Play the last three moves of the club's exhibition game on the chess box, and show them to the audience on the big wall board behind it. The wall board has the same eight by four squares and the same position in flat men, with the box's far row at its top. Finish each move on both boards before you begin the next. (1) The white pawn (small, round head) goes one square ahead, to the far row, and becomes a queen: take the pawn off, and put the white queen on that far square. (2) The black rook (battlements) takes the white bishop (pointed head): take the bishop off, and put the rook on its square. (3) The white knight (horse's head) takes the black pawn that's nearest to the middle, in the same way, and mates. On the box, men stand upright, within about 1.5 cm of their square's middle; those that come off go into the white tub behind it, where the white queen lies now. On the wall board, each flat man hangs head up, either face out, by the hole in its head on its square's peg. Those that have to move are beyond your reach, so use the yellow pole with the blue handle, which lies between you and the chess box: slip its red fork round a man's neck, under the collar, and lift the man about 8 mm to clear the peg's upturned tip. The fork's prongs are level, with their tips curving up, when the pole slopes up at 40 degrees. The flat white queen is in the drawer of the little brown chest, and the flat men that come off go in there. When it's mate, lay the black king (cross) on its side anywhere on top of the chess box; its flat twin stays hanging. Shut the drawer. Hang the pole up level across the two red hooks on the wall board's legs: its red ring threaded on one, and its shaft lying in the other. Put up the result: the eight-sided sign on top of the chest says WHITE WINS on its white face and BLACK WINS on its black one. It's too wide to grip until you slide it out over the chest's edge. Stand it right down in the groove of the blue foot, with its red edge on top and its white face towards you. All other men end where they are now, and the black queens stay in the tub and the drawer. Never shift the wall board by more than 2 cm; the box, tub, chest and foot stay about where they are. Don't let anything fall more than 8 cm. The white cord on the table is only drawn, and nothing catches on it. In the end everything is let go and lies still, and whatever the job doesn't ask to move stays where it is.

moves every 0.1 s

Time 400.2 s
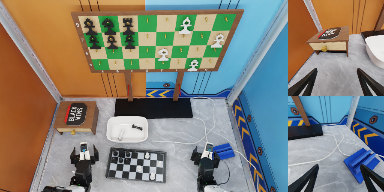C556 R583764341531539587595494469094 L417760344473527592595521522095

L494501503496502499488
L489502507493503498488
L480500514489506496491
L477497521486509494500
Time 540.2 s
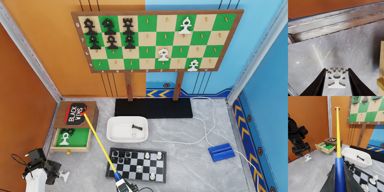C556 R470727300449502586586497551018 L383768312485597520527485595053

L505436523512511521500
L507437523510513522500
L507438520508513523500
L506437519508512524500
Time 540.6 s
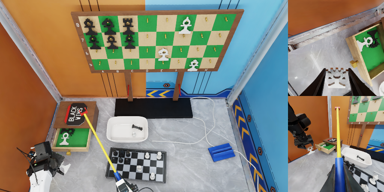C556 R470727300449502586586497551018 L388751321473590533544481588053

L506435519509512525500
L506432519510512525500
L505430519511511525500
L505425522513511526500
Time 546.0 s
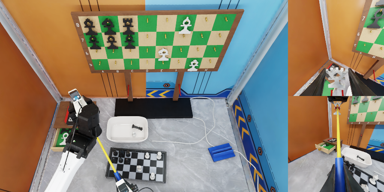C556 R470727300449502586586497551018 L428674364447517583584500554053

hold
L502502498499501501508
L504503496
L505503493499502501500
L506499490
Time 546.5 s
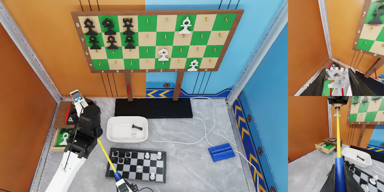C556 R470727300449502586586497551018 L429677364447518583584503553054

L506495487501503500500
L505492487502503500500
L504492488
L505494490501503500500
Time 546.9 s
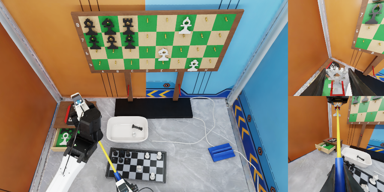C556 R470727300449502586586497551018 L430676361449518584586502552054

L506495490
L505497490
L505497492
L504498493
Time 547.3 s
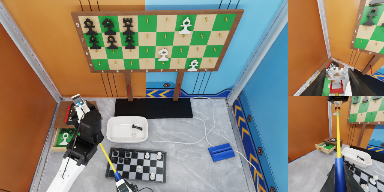C556 R470727300449502586586497551018 L431676359450517585586501551054

L501499496
L500499496
L500498496
L500498496
L500498496
L500498496
L500498496
L500498496
L500498496
L501499497
L501499498
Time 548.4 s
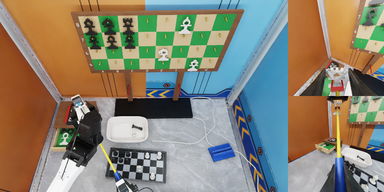C556 R470727300449502586586497551018 L431675358450517585587502550054

hold
hold
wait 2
L501502500499501500500
L501505500
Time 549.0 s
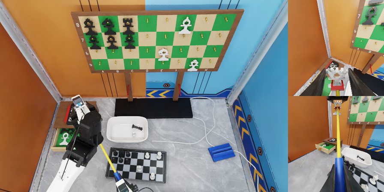C556 R470727300449502586586497551018 L432675358450518585587502550054

L501505500
L501504500
L501502501500501500522
L502501501500501500522
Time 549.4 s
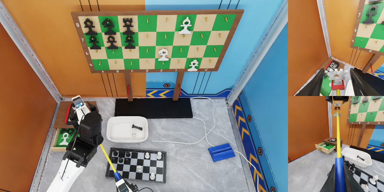C556 R470727300449502586586497551018 L431676358450518585587503550068

L502501501500501500513
L502501501
L501501501
hold
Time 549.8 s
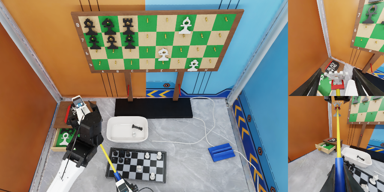C556 R470727300449502586586497551018 L432676358450518585587503550075

L503488498
L505475496501501499500
L504463491
L502462489
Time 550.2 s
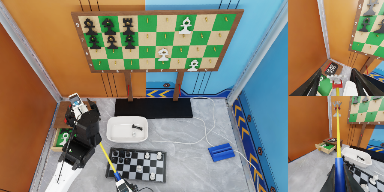C556 R470727300449502586586497551018 L432665355452515587588499548075

L490481483497500501500
L480497480494500502500
L476506479492500503500
L473507474492503502500
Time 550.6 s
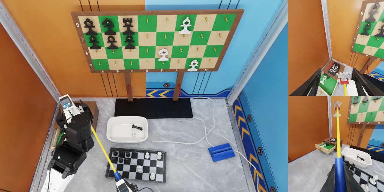C556 R470727300449502586586497551018 L427660348452517586587500549075

L473508471492505502500
L478512474491506503500
L490525481487510503495
L501540489483513504495
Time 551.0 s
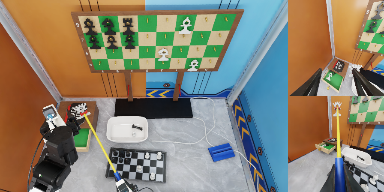C556 R470727300449502586586497551018 L419661337455521587589503546072

L507542497483512504495
L509545498482513504495
L508545495483514503495
L505538494485512502495
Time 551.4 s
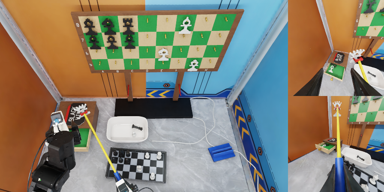C556 R470727300449502586586497551018 L420675334464534587593514533065

R510501503500500498490 L505538491485512501500
R521502506500500496490 L507539492485514500500
R522502506500500496490 L507538493486512500500
R530494510 L507538493486512499495
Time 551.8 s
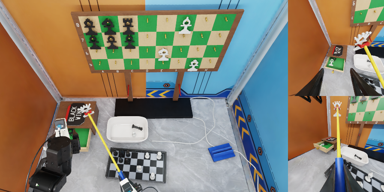C556 R475727302450503586586496550018 L421685331473545585596518522062

R533488512500501498490 L508536493487513498495
R537488513 L507539492486513497495
R539488514500502498490 L507540491486513497495
R538491513500501497490 L509539491487513496495
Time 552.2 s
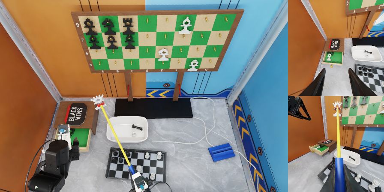C556 R487721306453501588588498547018 L421695327482556581598518510054

R538495513500501495490 L509540490487514495495
R525500508500500495490 L508529493491511496495
R524499508500499495490 L508528493491511495500
R526499509499499495490 L509530493491512494500
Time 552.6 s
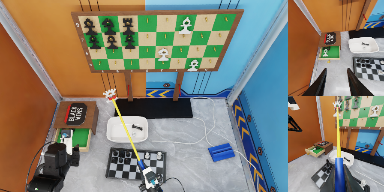C556 R497717310455500589589498545018 L422704324491564576599515500049

R535497512499500494490 L508536491489512493500
R526497508499500496490 L508528493491510494500
R524498507499499496490 L509526493492511494495
R525503509498499494490 L509527493492511493495
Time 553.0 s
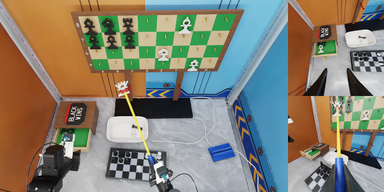C556 R507712314457498590590499543018 L422713321499571571599510491046

R532502512498499494490 L508533491491512492495
R525501508498499495490 L508524494493510493500
R522498506499498496490 L509519495495509494495
R521498507498498496490 L509514496496508494495
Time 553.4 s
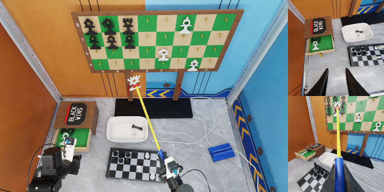C556 R518709318460498592592498540018 L423720318508575565599504484040

R527494510499498497490 L507517495496507495495
R523493508 L505513497497506495500
R521488507500498499490 L504509499498505497500
R521484508500497499490 L503504501499503498500
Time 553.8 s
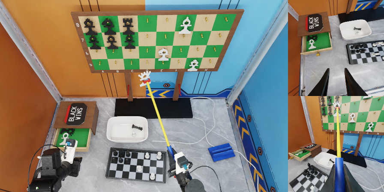C556 R528707322463500593593498537018 L424724317512577563598501481036

R527478510 L503503501
R522478507502498500490 L502503501
R521478505502497501490 L502503501
R521482506501496500490 L502503501
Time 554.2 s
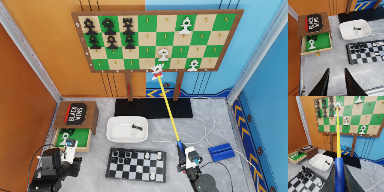C556 R538702326466498594594498534018 L424724317512577563598501480036

R529481510500497500490 L502503501
R521482507 L502503501
R517482505501495501490 L502503501
R518483507501495501490 L502503501
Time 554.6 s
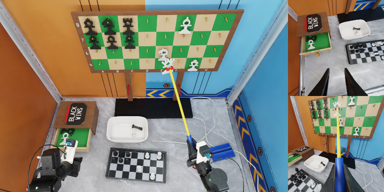C556 R549698330468498595595497532018 L424724317513577563598500479036

R527482512500497501490 L501503501
R519485509 L501503501
R516482507501496501490 L500502501
R518480507502495501490 L500502501
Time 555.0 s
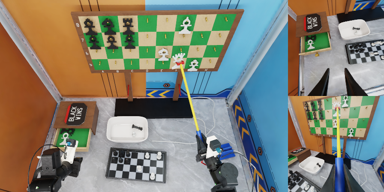C556 R558695334470498595595498530018 L424724317514577562598500479036

R527475510503497501490 L500502501
R522478508503498502490 L500502501
R520478507503497501490 L500502501
R522477508503497501490 L500502501
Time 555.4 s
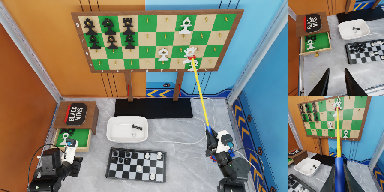C556 R569691338472498596596499528018 L424724317514577562598500479036

R529473511504497501490
R522477508504498501490
R520478508504497501490
R522477508504497500490
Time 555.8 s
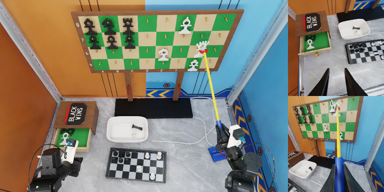C556 R579687342474497596597500526018 L424724317514577562598499479036

R529473511504498500490
R524477508504499500490
R522478508504499500490
R523478509503498500490
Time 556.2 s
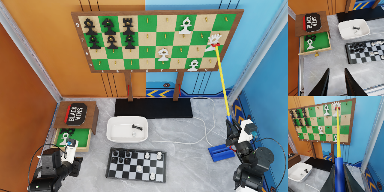C556 R589683345476495597597500524018 L424724317514577562598499479036

R528476512503499500490
R523480509
R513485511502500501490
R505487513
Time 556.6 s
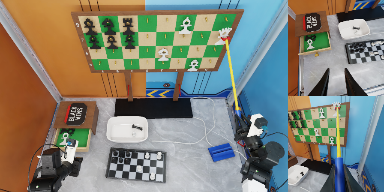C556 R597679349478494597597500522018 L424724317514577562598499479036

R505486516
R505487515502500501490
R502490510
R499492508
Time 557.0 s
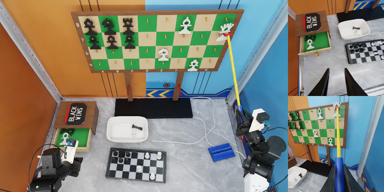C556 R599677353477494597597500523018 L424724317514577562598499479036

R498491509
R499490510
R499490511
R501490511
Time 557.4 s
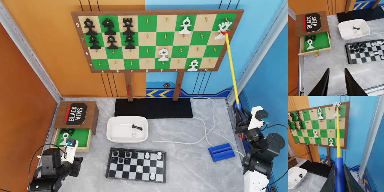C556 R598677355476494597597500524018 L424724317514577562598499479036

R501491510
R501492507
R501493505
R501493503
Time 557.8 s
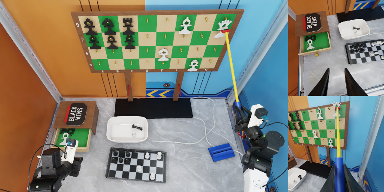C556 R598676357476493597597500524018 L424724317514577562598499479036

R501492503
R501493503
R501493503
R501493503
R501493503
R501493503
R501494502
R501494502
R501495502
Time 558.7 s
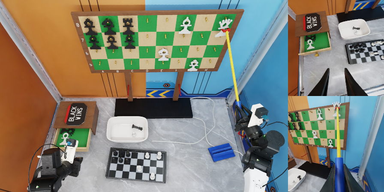C556 R598675357477493597597500524018 L424724317514577562598499479036

R500495502
R500496502
R500496502
R500496502
R501496502
R501496501
R501496501
R501496501
R501496501
R501496501
R500497501
R500498501
hold
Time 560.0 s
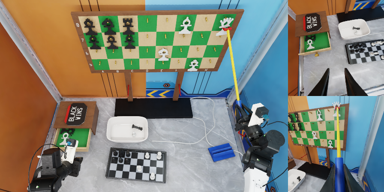C556 R598675357477492597597500523018 L424724317514577562598499479036

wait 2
R501500502
R503501503500501500490
R504501504
R504500504500502500490
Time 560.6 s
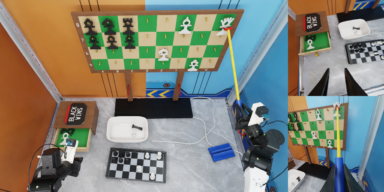C556 R599675359478493597597501522018 L424724317514577562598499479036

R503499502
R502498501
hold
hold
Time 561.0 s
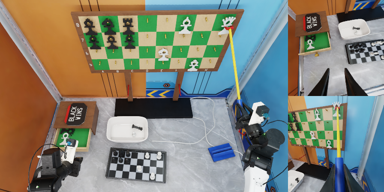C556 R600675359479492597598501521018 L424724317514577562598499479036

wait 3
R499500503
R499500505
R498500508
R499500508
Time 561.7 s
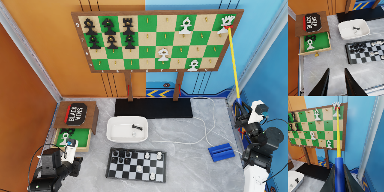C556 R599675361479492597598501521018 L424724317514577562598499479036

R499500509
R500500508
R500500505
R500500503
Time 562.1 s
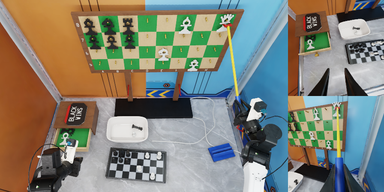C556 R599675363479492597598501521018 L424724317514577562598499479036

hold
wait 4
R502503499499499500490
R503506498499497500490
R504507498498496500490
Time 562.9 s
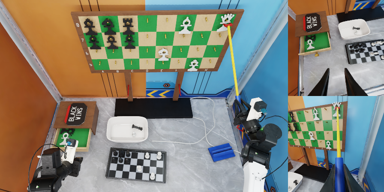C556 R599675364479493597598501522018 L424724317514577562598499479036

R504509498498496500490
R505509497498495500490
R506509496498495500490
R505510496498494500490
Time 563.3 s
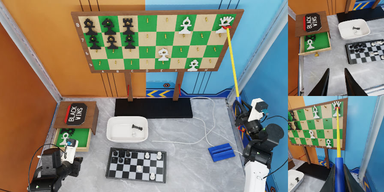C556 R601677363476494597597502524018 L424724317514577562598499479036

R504510496498494500490
R503508497498496500490
R503505498499498500490
R502503498
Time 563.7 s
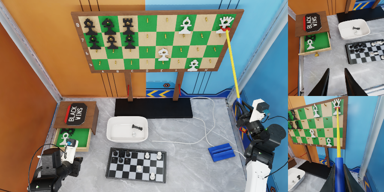C556 R602678363474495596597503526018 L424724317514577562598499479036

R502503498
R502503498
R502503498
R502503498
R502503498
R501503499
R500502500
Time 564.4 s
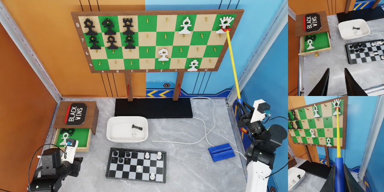C556 R602679363474495596596502527018 L424724317514577562598499479036

R499503500
R499502500
R500502500
R499502500
R500502500
R500502500
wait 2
R503502494499497500490 L510503505499500502500
R506501488499494499490 L520506510
R507501487499494499490 L532506514497499502500
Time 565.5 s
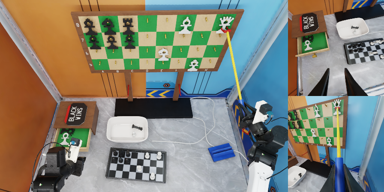C556 R604679361472496596596502529018 L429726318515579560597500476036

R505501489499495499490 L535504516498497501500
R500500491500495499490 L534501517498495500500
R500499492500495499490 L534497518500494500500
R501499492500496500490 L534497518500493500500
